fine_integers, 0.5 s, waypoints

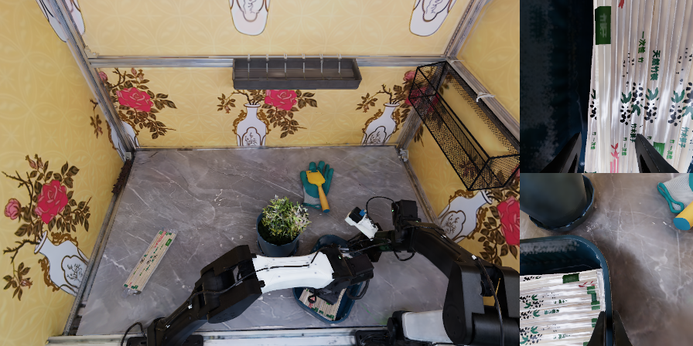R 263 -233 66, 31 61 -73, 79 -59 -16, 6. L 149 -112 33, 23 1 -97, -49 -86 -13, 53. Camera -137 62 882, 65 -2 -76, -3 -100 0
26282,-23253,6622,-23292,-10713,-7886,555,14944,-11222,3285,-29450,7945,-3432,5324

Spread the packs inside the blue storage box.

25961,-23331,6250,-23484,-10535,-7520,0,15082,-11406,4616,-29642,7938,-3697,5318
